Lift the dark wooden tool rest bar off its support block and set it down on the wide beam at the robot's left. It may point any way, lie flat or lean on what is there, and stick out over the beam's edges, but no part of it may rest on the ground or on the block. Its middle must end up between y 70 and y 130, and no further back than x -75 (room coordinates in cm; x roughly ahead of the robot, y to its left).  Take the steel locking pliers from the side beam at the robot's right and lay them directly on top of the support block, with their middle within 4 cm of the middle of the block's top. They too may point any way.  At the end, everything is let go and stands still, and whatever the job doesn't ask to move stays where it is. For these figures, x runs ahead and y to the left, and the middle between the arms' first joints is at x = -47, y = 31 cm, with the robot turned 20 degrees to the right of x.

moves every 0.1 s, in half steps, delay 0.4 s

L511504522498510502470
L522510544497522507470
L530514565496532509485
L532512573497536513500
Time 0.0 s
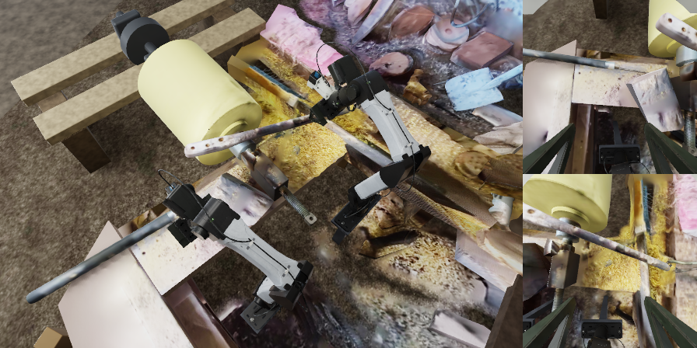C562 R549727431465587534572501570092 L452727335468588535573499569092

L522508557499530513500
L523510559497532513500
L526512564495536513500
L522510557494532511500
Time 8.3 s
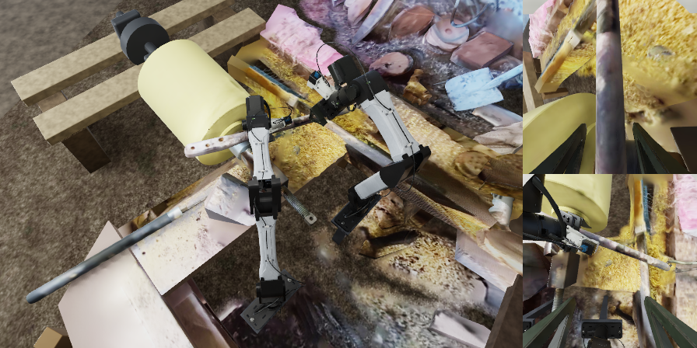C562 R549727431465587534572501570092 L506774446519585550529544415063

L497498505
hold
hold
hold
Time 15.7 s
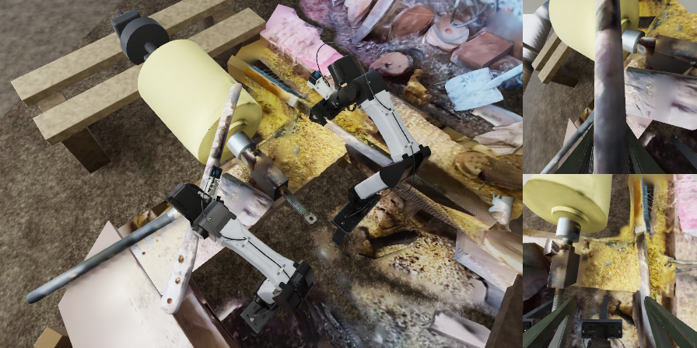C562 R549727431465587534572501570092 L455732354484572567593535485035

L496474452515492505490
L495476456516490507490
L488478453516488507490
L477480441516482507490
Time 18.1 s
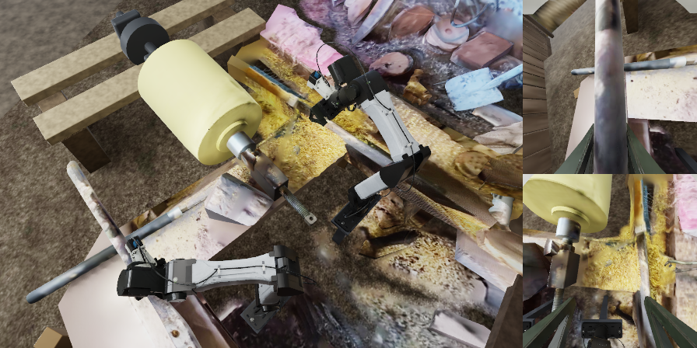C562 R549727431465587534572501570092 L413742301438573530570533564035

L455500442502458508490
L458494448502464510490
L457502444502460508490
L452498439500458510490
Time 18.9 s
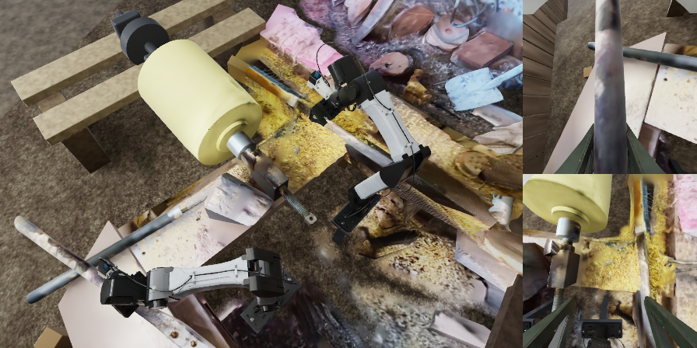C562 R549727431465587534572501570092 L399754288435576507545531584035

L444490438496460517490
L446494440496460517490
L444498440496460517490
L457482450496468517490
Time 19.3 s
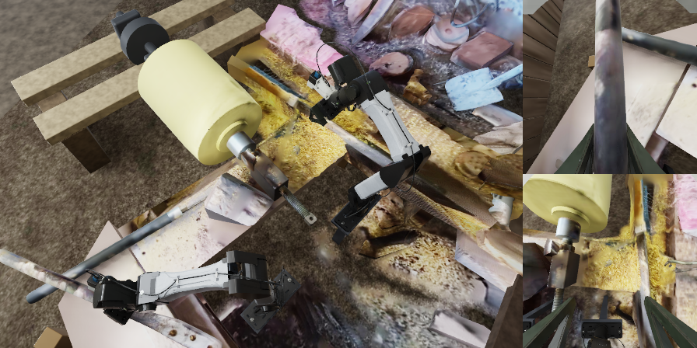C562 R549727431465587534572501570092 L393765282439579495532530590035

L460486455496470519490
L458490456494472520490
L454496459494472520490
L467516462495476513490
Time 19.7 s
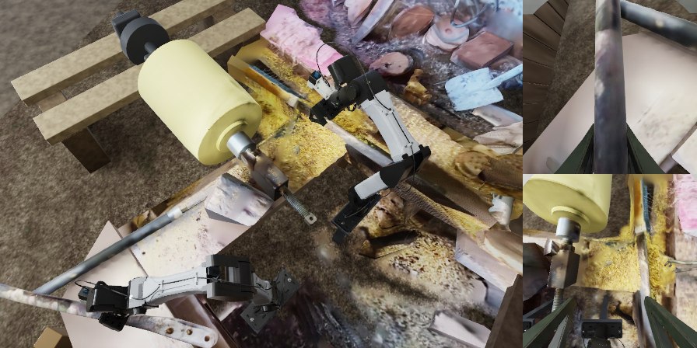C562 R549727431465587534572501570092 L387776276443581485518531593035

L470522466495478513490
L473498471495482515490
L485506477496486511490
L491510479496490509490
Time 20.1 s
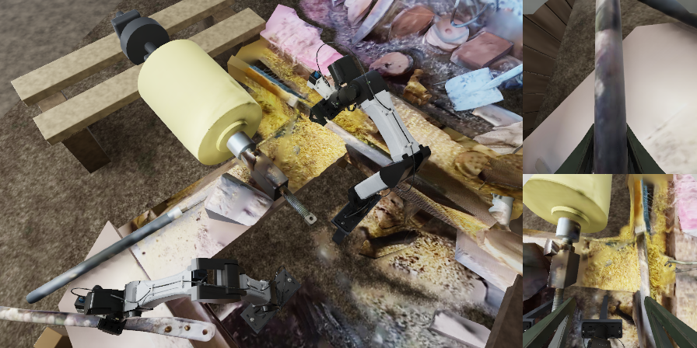C562 R549727431465587534572501570092 L383785273445581478508532594035

L492514481496492509490
L500504482495492507490
L503506483495492507490
L500500482496492509490
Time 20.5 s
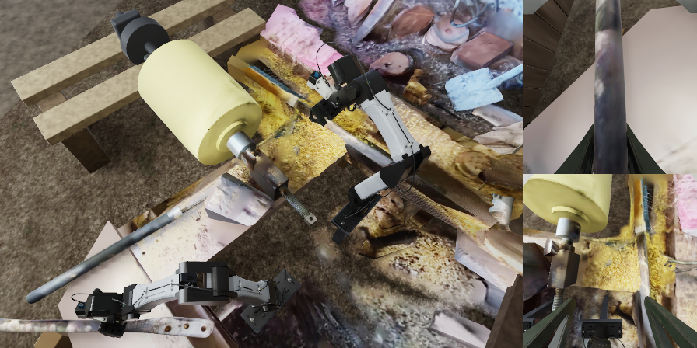C562 R549727431465587534572501570092 L380793271445580475503532595035

L498496482496492509490
L500496482495492507490
L498492482495492507490
L501498484495494507490
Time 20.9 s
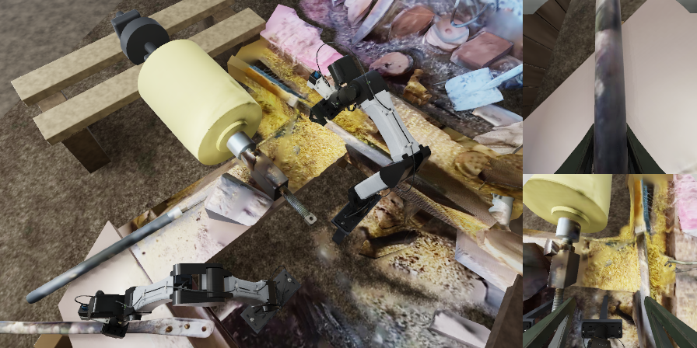C562 R549727431465587534572501570092 L380799271446580474503532595035

L504504483495494505490
L507510484495494503490
L511512485496494501490
L513512485496494499490
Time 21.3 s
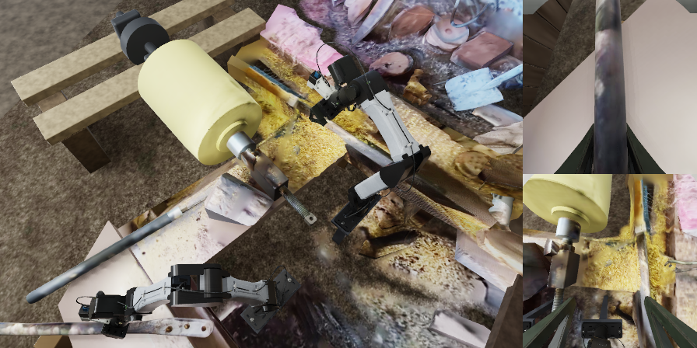C562 R549727431465587534572501570092 L379800271445579474502533595035

L515512484498494498490
L515512484498494498490
L515512484498494498490
L515512486498494498490
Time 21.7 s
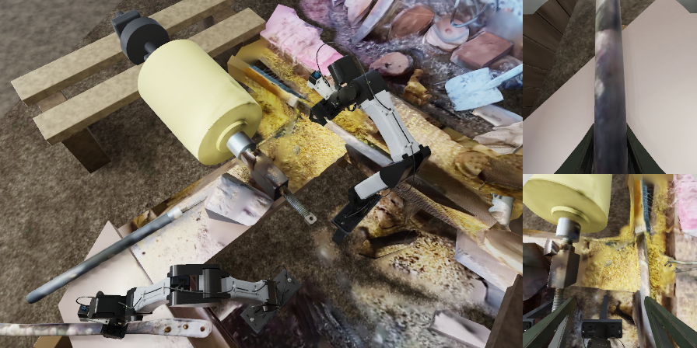C562 R549727431465587534572501570092 L378800270444578473501533594035

L515512486498494498490
L516512490497496497490
L516512490497496497490
L516512490497496497490
L516512490497496497490
L516512490497496497490
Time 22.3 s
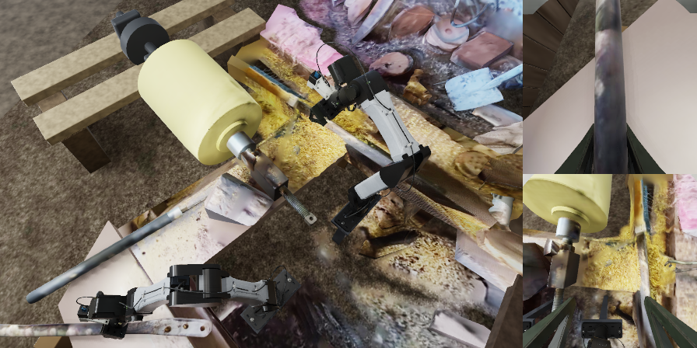C562 R549727431465587534572501570092 L378800270443578473500533594035

L516512490497496497490
L514512491497498495490
L515512493497498495490
L515512493
L515512493497498495526
L515512493497498495526
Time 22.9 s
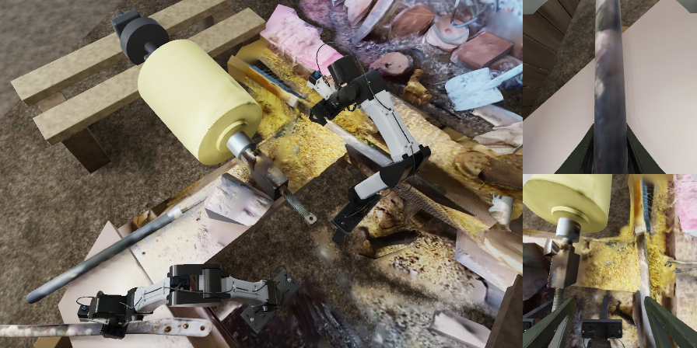C562 R549727431465587534572501570092 L378800270443577472499533594035

L515512495497498495522
L517520504503502493500
L515522505505504493500
L517522504505504493500
L520492516505504493500
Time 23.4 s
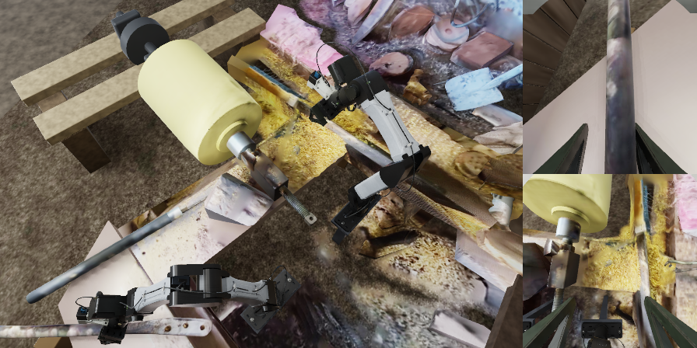C562 R549727431465587534572501570092 L378798268443576468496536593059

L522462526505504493500
L530420533507502492500
L525378542508502498500
L524344538513500505500
L501356524512500516500
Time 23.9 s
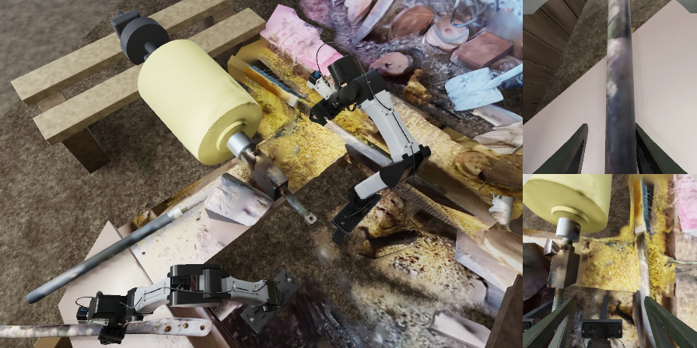C562 R549727431465587534572501570092 L379798268445577469497536593059

L512356520517498515500
L542370522527498502500
L562362523536498498500
L558342524542496505500
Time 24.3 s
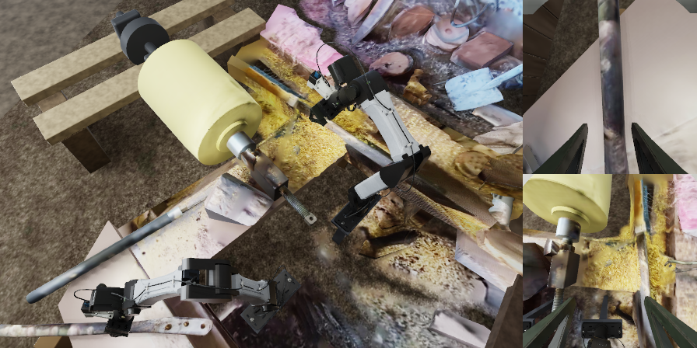C562 R549727431465587534572501570092 L387786273453583472500532595059

L561338518542494507500
L535382513533496511500
L509422514521498514500
L503456512513500512500
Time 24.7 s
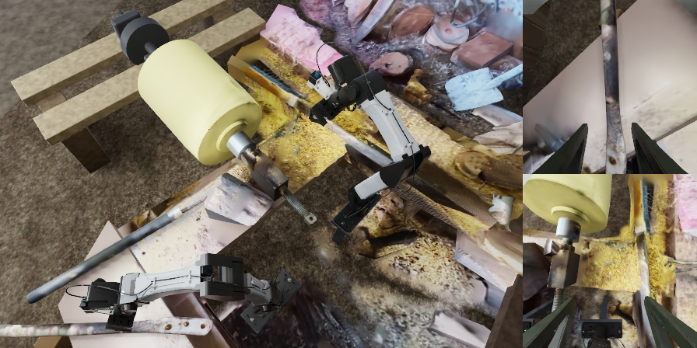C562 R549727431465587534572501570092 L398772277463591482501519598059

L504468507508500509500
L503468505506500509500
L505468503506502507500
L505468503506502507500
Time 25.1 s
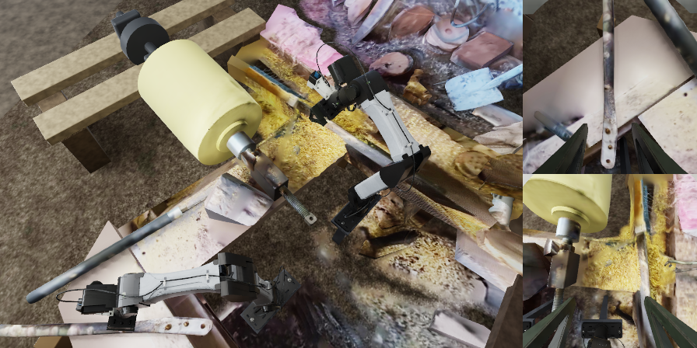C562 R549727431465587534572501570092 L402761278462592491498508600059

L503468503506502507500
L505466503504502507500
L504466501504502507500
L504468501504502507500
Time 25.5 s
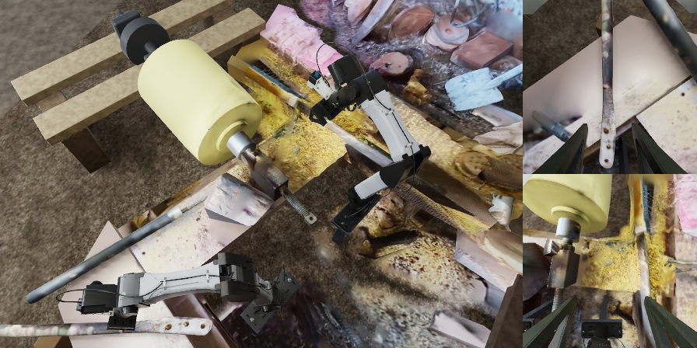C562 R549727431465587534572501570092 L402761278462592492497508600059

L504468501504502507500
L504466501504502507500
L504468501504502507500
L504468501504500507500
L504468501504502507500
L504466501504502507500
L504468501504502507500
L504466501504502507500
L504468501504502507500
L504468501504502507500
L504466501504502507500
L504468501504502507500
L504468501504502507500
L504468501504502507500
R511510514498508500491 L504468501504502507500
R524520527498516500491 L504468501504502507500
R538532545496526499500 L502468502504500507500
R548540553494532499500 L502470500502500508500
R543538550494530501500 L500478500501500506500
R543542550492530500500 L502488500
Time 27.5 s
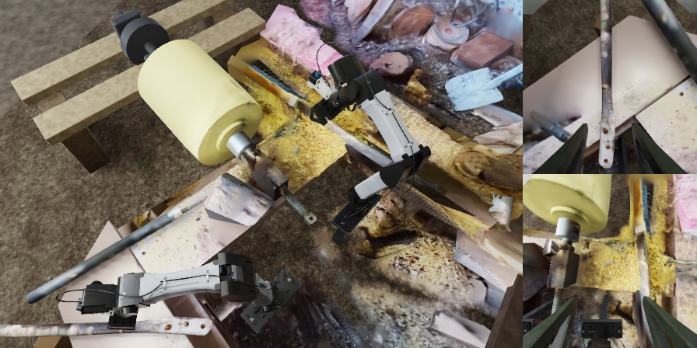C562 R551728433466587535573501568084 L403761279462592493498506600059

R546544553492534500500 L500492500
R543540550492532500500 L500492498
R548544551492534500500 L502492498
R551544555492536502500 L502492498
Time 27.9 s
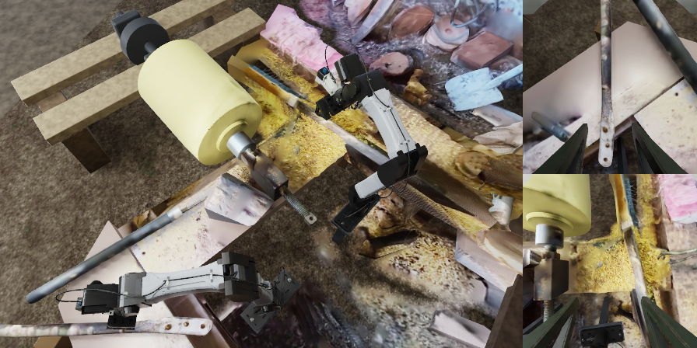C562 R558733441472588538583502556084 L403758279460591494498506600059

R547542549492534500500 L502492498
R549544549492536500500 L502492500
R550546553492538500500 L502492500
R549542549494536499500 L500492500
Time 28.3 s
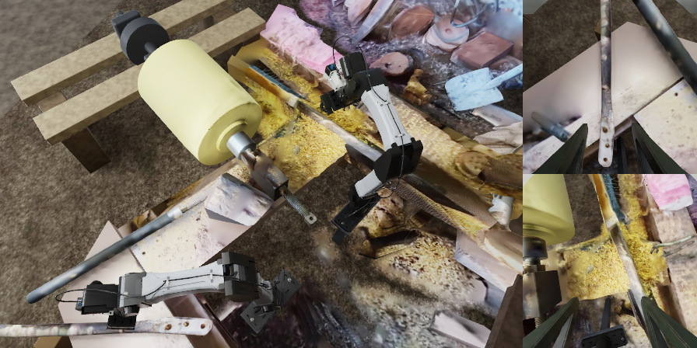C562 R565739450478589540591504541084 L402758279460591494498505600059

R549546549492536500500 L502492500
R554546552492538500500 L502492500
R549542547492536500500 L502492500
R552542550494538499500 L500492500
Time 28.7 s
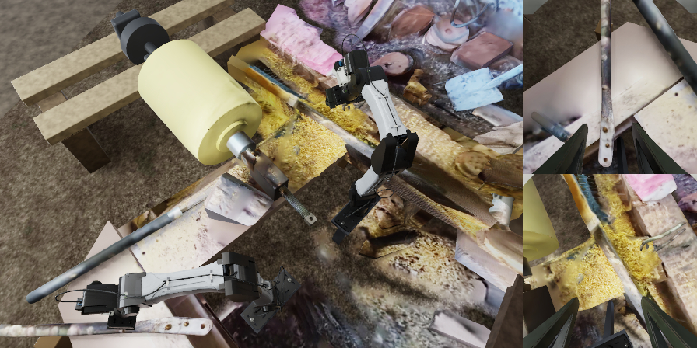C562 R572745458485590541597505525084 L402758279460591494498505600059

R553536556496540501500 L500492500
R550528553498536500500 L500492500
R551526557498538500500 L500494500
R553520564502540500500 L500494500
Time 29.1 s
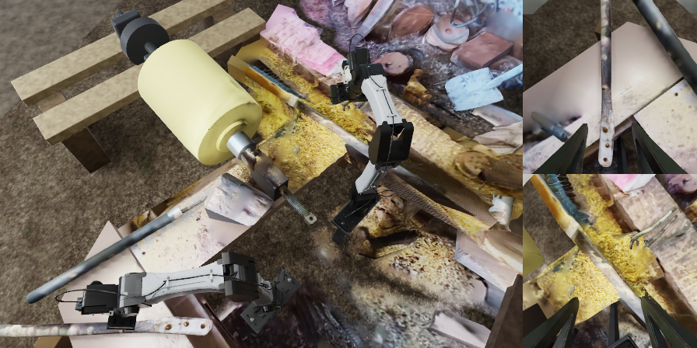C562 R579752466492592538600505508084 L403758279460591494498505600059

R552516562502538500500 L500494500
R554524562500538498500 L500494500
R555526566502538498500 L500494500
R553526564502538498500 L502494500
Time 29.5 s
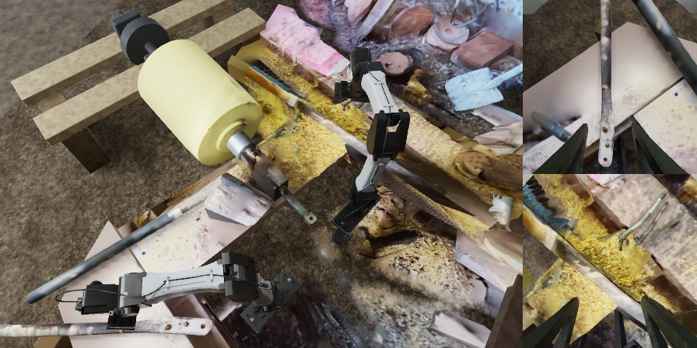C562 R586760473499594535599505490084 L402758279460591494498505600059

R555530564502538498500 L500496500
R553532566502538498500
R553534566502538498500
R553540566502540498500
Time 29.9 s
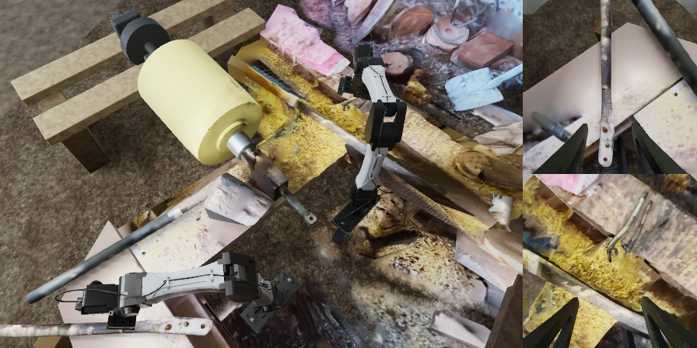C562 R593766482505595532596504473084 L403758279459591494498505600059

R553544564502540498500
R552542560500538498500
R540530545500530498500
R534524536502526498500
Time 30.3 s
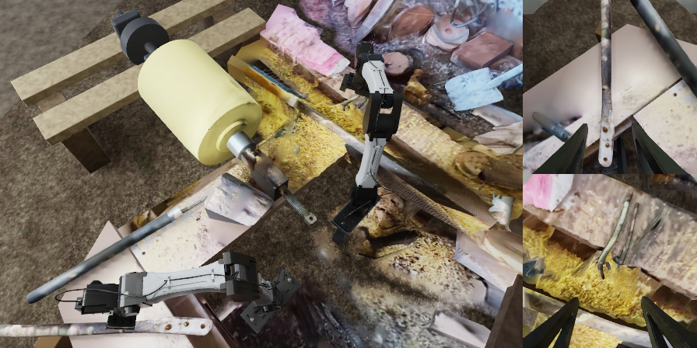C562 R600774491511595528590502457084 L402757279459591494498505600059

R530518533503522497500
R530520533502520498500
R530522526500520498500
R527520523500518498500
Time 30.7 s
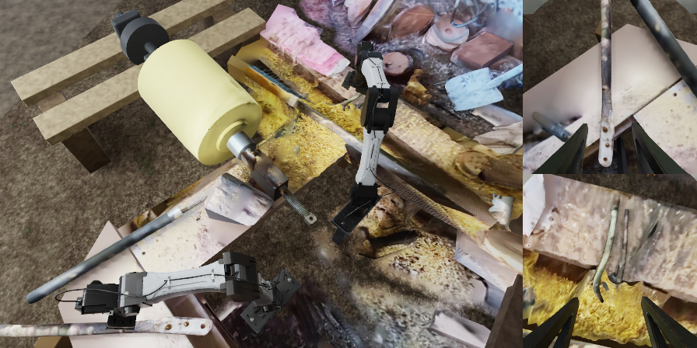C562 R605781499515596525583501445084 L403757279459591494498505600059

R525514519502514498500
R523510520502512498500
R522510518502512498500
R522512518501512496500
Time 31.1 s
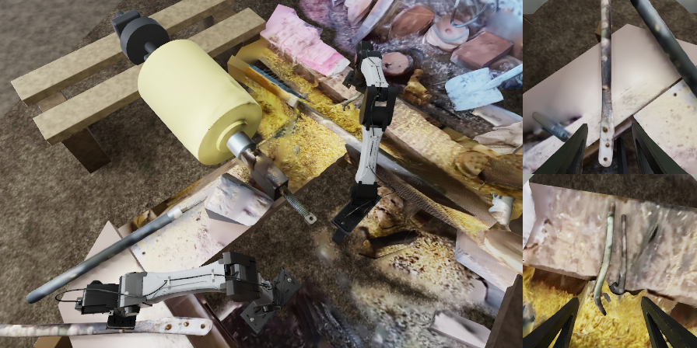C562 R607785503517596523579501439084 L403757279459591494498505600059

R524514515499512496500
R521508512499510496500
R518504508502508498500
R518500506502508498500
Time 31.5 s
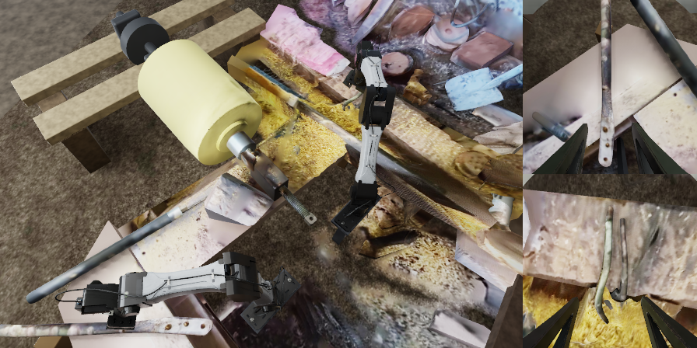C562 R608786505517596523577501436084 L403757279459591494498505600059

R516500507502506498500
R516500507502506498500
R515502505502506498500
R515502505502506498500
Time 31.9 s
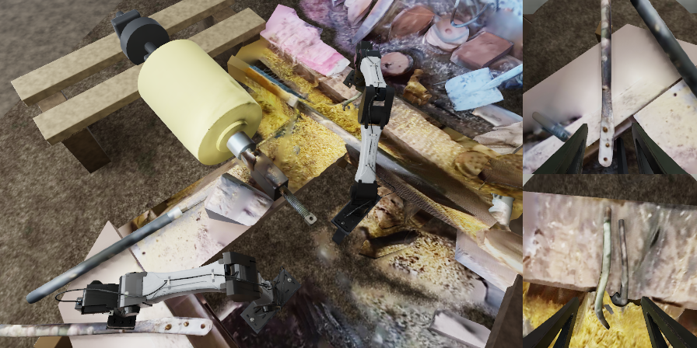C562 R609787506518596521576500435084 L403757279459591494498505600059

R515502505502506498500
R515502505
R515502505
R513502505
R509502504
R503500503
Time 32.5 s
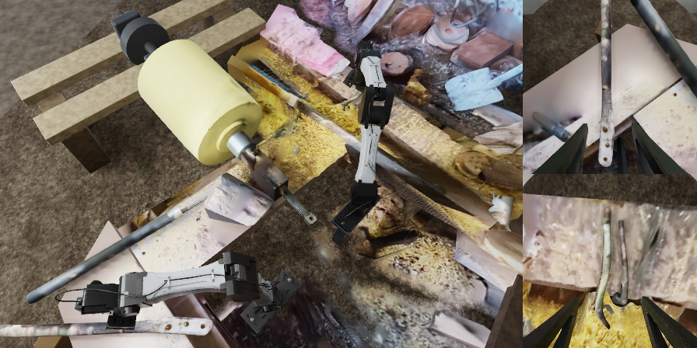C562 R609787506518596522575501434084 L403757279459591494498505600059

hold
hold
hold
hold
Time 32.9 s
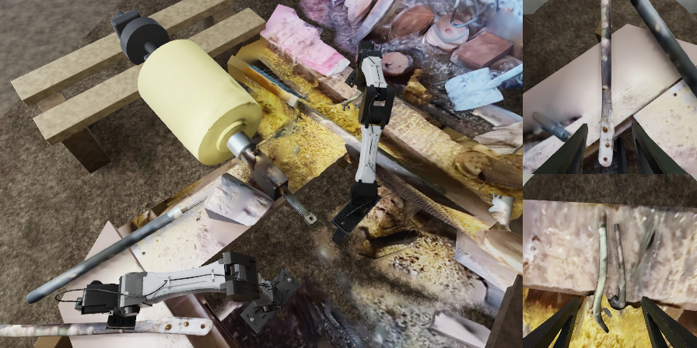C562 R611788506520596521574500432084 L403757279459591494498505600059

R502516502
R509532502500502500500
R510548500
R510562488492504500500
R507566484490504500500
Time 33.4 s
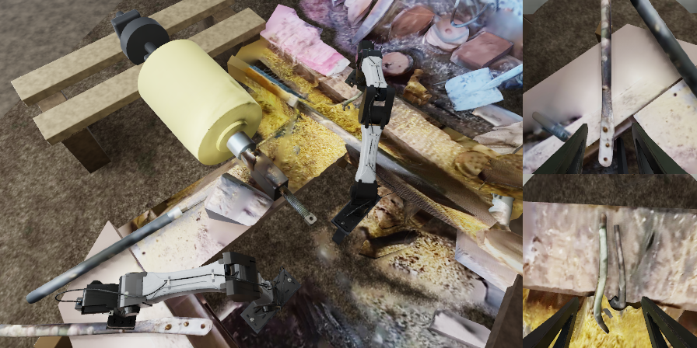C562 R611787507520595522573501432084 L403757279459591494497505600059

R504552483490502502500
R503542483492502502500
R501536485494500501500
R499536486494500501500
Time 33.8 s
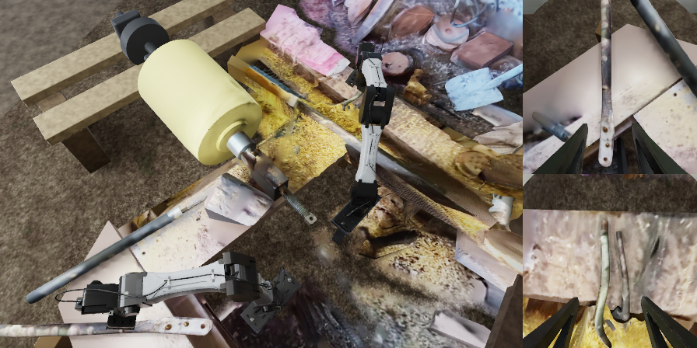C562 R612792509521595524572502431083 L403757279459591494497505600059

R499538484494500501500
R499538484494500501500
R498540482492500502500
R499530484492500502500
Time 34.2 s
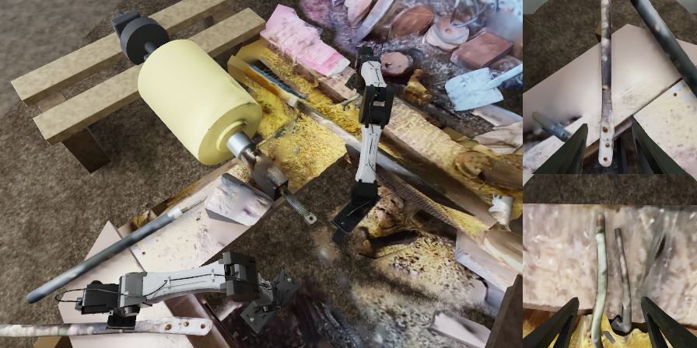C562 R613796509521595524572502431083 L403757279459591494497505600059

R499526484492500502500
R499524484494500501500
R499520486
R499518484494500501500
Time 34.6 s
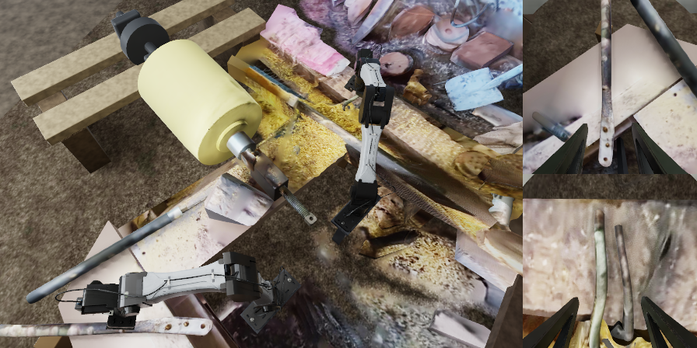C562 R613798509521595524572502431083 L403757279459591494497505600059

R499516484494500501500
R499516484494500501500
R499516484494500501500
R499516484494500501500
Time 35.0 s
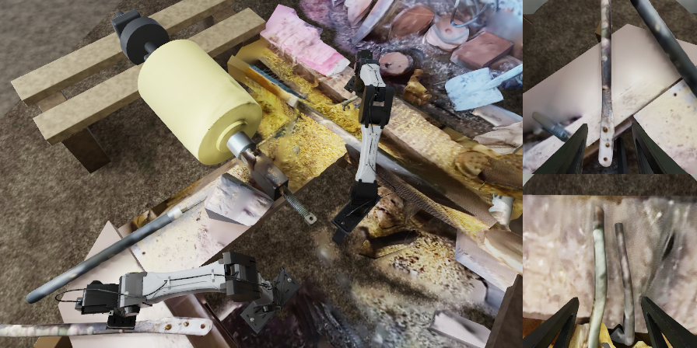C562 R613799509521595524572501431083 L403757279459591494497505600059

R499516486494500501500
R500512490
R501506494
R499506494
R499506494
R499506494
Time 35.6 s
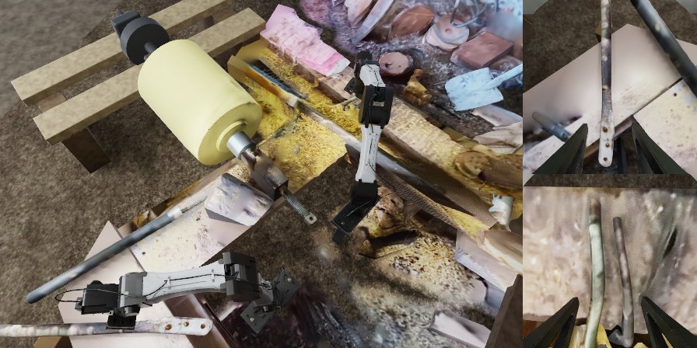C562 R613801508521595522572500431083 L403757279459591494497505600059

R499504494
R499504494
R499504496
R499504496
R499504496
R499504496
R499504496
R499504496
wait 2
R500500498500500500460
R500502498500500500460
R498500498500500502460
